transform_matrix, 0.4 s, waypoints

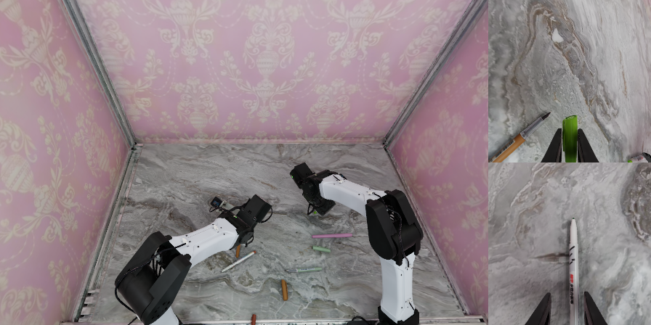R 412 -207 30, 30 -44 -84, -84 -54 -2, 29. L 333 92 73, 62 -1 -79, 63 -59 50, 13. Camera -93 111 891, 63 -3 -78, -2 -100 2
right matrix: 0.451 -0.839 0.303 0.412 -0.712 -0.543 -0.445 -0.207 0.538 -0.015 -0.843 0.030; gripper: 0.029
left matrix: 0.471 0.629 0.618 0.333 0.806 -0.591 -0.013 0.092 0.357 0.504 -0.786 0.073; gripper: 0.013

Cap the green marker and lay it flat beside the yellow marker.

right matrix: 0.454 -0.844 0.286 0.411 -0.714 -0.536 -0.450 -0.214 0.533 0.000 -0.846 0.008; gripper: 0.031
left matrix: 0.462 0.640 0.614 0.332 0.814 -0.581 -0.007 0.091 0.352 0.503 -0.789 0.073; gripper: 0.006
